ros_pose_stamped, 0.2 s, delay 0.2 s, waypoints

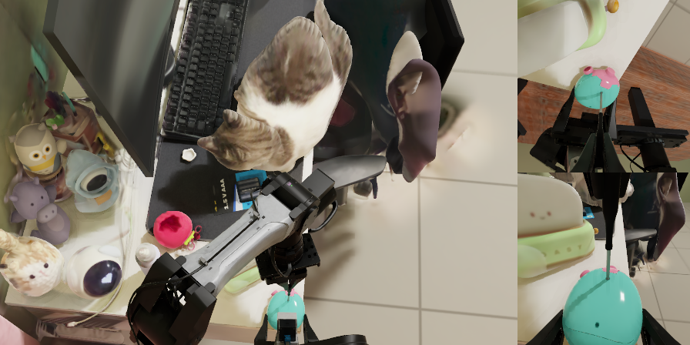R 154 -54 14, 94 -11 -32, -12 -99 0, 69. L 200 -61 110, -29 -4 -96, 14 -99 0, 8. Camera -115 27 1219, 43 -5 -90, -11 -99 0
right_pose: {position: {x: 0.1544, y: -0.0540, z: 0.0140}, orientation: {x: 0.810, y: -0.047, z: 0.583, w: 0.037}}
right_gripper: {position: 0.0691}
left_pose: {position: {x: 0.1997, y: -0.0605, z: 0.1103}, orientation: {x: 0.986, y: 0.070, z: -0.148, w: 0.010}}
left_gripper: {position: 0.0084}

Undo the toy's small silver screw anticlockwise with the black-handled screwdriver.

right_pose: {position: {x: 0.1546, y: -0.0544, z: 0.0136}, orientation: {x: 0.810, y: -0.049, z: 0.583, w: 0.038}}
right_gripper: {position: 0.0629}
left_pose: {position: {x: 0.2003, y: -0.0601, z: 0.1242}, orientation: {x: 0.989, y: 0.063, z: -0.130, w: 0.017}}
left_gripper: {position: 0.0000}
